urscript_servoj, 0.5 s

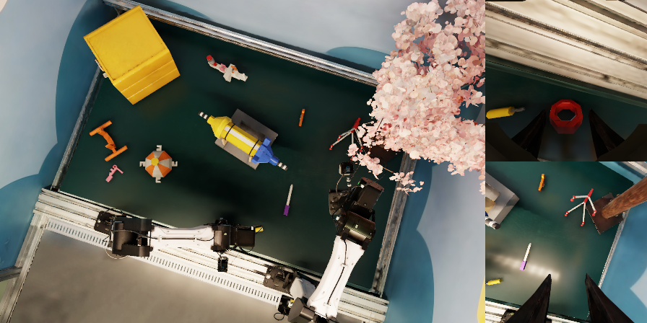R joints -8 82 82 -66 -5 -29, 327 -335 218, 42 4 -91, 35 -93 13, 48. L joints -74 110 76 -54 1 88, 92 -30 30, -1 -1 -100, -29 96 0, 65. Camera 173 -67 1404, 12 4 -99, 30 -95 0
servoj([-0.1352, 1.4260, 1.4386, -1.1593, -0.0877, -0.4990]) # right
rq_move(121) # right
servoj([-1.2919, 1.9229, 1.3193, -0.9503, 0.0184, 1.5391]) # left
rq_move(72) # left

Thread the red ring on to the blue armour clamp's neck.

rq_move(118) # right
servoj([-1.2856, 1.9226, 1.3188, -0.9493, 0.0282, 1.5436]) # left
rq_move(250) # left
